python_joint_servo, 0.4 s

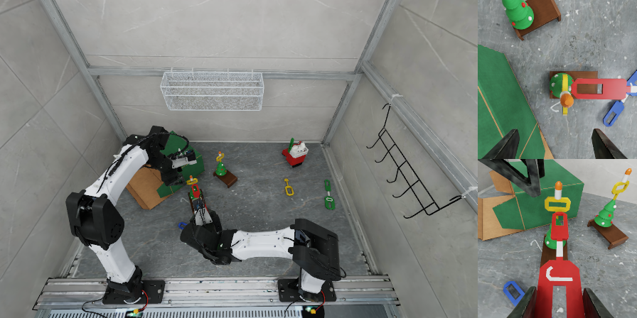R joints 76 98 59 -1 50 30, 229 75 148, 86 29 -42, 34 -94 4, 43. L joints -12 104 100 -72 20 57, 370 170 183, 14 -38 -91, -94 -33 -1, 70. Camera -124 -42 876, 65 -2 -76, -1 -100 2
right.servo_j([1.319, 1.706, 1.027, -0.021, 0.865, 0.523])
right.gripper.move(0.043)
left.servo_j([-0.202, 1.822, 1.743, -1.254, 0.351, 0.991])
left.gripper.move(0.070)

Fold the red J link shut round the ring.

right.servo_j([1.319, 1.706, 1.028, 0.022, 0.865, 0.522])
right.gripper.move(0.000)
